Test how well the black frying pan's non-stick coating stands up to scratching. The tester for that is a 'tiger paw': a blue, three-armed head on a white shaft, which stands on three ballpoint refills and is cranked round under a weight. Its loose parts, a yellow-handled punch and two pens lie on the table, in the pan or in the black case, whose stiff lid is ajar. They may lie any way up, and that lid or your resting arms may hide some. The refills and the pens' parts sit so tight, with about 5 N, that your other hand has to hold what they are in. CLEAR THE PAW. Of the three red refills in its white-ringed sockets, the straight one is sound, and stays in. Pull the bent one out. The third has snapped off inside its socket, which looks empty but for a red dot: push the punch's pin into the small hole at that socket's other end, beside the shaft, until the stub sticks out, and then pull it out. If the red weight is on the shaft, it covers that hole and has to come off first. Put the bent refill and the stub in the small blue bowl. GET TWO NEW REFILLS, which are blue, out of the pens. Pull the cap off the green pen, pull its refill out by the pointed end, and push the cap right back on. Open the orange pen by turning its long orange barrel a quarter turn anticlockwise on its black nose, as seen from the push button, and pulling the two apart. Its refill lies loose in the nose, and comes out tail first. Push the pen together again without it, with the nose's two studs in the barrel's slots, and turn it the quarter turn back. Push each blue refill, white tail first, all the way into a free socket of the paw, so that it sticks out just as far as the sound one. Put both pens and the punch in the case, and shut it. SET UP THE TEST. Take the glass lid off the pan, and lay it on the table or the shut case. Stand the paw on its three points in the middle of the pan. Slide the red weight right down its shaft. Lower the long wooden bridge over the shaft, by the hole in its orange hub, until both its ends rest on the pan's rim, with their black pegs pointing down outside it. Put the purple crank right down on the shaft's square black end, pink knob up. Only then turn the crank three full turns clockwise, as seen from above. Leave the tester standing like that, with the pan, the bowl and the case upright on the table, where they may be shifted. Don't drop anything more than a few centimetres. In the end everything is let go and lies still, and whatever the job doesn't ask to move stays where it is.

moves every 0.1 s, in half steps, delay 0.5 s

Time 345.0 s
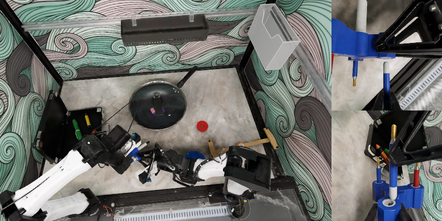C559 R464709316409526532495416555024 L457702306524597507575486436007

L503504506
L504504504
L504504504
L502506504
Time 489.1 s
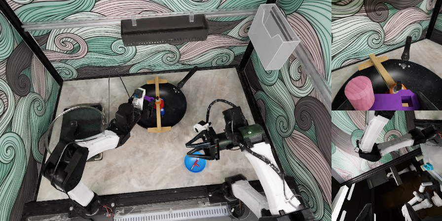C559 R514661306403507478516590460039 L475694385543519588590500457068

L510512527496496502490
L505516516496496502490
L501516508496496502490
L500518504
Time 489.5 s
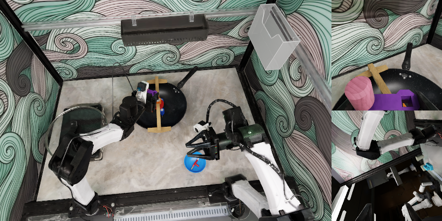C559 R514661306403507478516590460039 L479692392542518589590500457068

L500518502
L500520502
L500518500
L500518500
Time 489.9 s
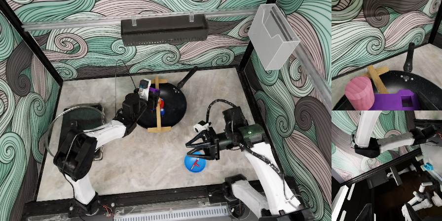C559 R514661306403507478516590460039 L480694395541519589591500458068

L500518498
L498518498
L498516496
L497514494
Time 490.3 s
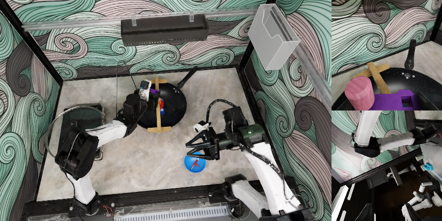C559 R514661306403507478516590460039 L480696395541521589591500458068

L497514494
L497516494
L497516494
L499514494
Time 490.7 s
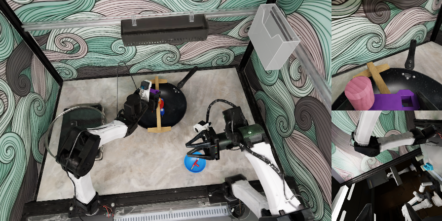C559 R514661306403507478516590460039 L481696396541519589591500458068

L498510496
L500504498
hold
hold
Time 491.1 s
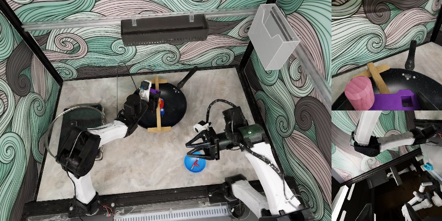C559 R514661306403507478516590460039 L480697395541520589591500459068

hold
L502502498
L502502496
L502504496
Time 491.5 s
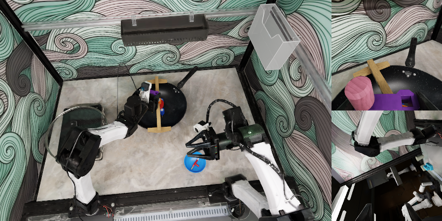C559 R514661306403507478516590460039 L480698395540520589591500459068

L502504496
L502504498
L500504498
L500510500
L498516500
L500522500
L500524500
